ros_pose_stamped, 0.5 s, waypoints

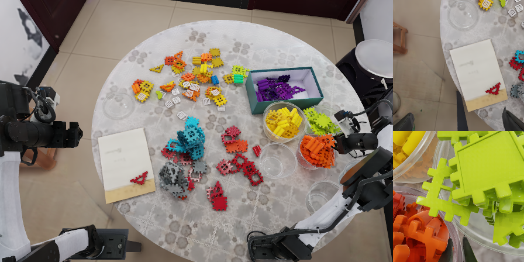R 367 -530 78, 36 42 -83, 47 -85 -23, 9. L 272 346 314, 45 -2 -89, -1 -100 2, 92. Camera -17 -10 927, 44 -2 -90, 1 -100 2
right_pose: {position: {x: 0.3670, y: -0.5300, z: 0.0783}, orientation: {x: -0.934, y: -0.209, z: -0.231, w: 0.175}}
right_gripper: {position: 0.0087}
left_pose: {position: {x: 0.2719, y: 0.3465, z: 0.3136}, orientation: {x: 0.973, y: -0.001, z: 0.232, w: 0.010}}
left_gripper: {position: 0.0918}

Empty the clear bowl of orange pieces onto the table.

right_pose: {position: {x: 0.3507, y: -0.5252, z: 0.1011}, orientation: {x: -0.935, y: -0.209, z: -0.229, w: 0.174}}
right_gripper: {position: 0.0000}
left_pose: {position: {x: 0.2721, y: 0.3465, z: 0.3139}, orientation: {x: 0.972, y: -0.002, z: 0.233, w: 0.010}}
